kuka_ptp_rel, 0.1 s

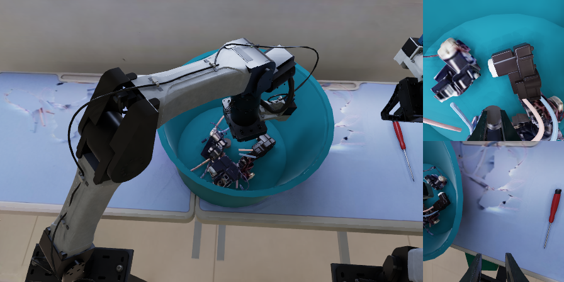R joints -7 84 77 -74 -18 -13, 286 -292 179, 19 29 -94, 17 -95 -26, 28. L joints -48 131 111 -71 0 21, 300 -14 49, 0 0 -100, -93 -37 0, 16. Camera -72 7 719, 47 6 -88, 7 -100 -3

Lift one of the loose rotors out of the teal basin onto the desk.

R: GRIP(29.1)
L: PTP_REL {A1 0.49, A2 -1.00, A3 1.86, A4 -2.69, A5 0.08, A6 -0.98}
L: GRIP(0.0)
